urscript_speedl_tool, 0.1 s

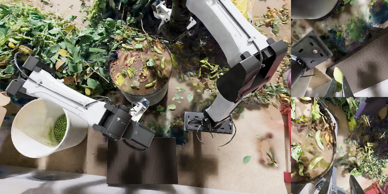R 77 528 343, -2 100 5, 79 -1 61, 29. L -98 636 32, -1 100 2, 78 2 -63, 11. Camera 927, -5 97 23, 100 6 0

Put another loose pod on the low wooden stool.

speedl(in_tool([0.061, -0.059, 0.025, 0.00, 0.00, -0.18]), a=5) # right
rq_move(178) # right
speedl(in_tool([-0.068, 0.074, 0.118, 0.01, -0.04, 0.10]), a=5) # left
rq_move(231) # left
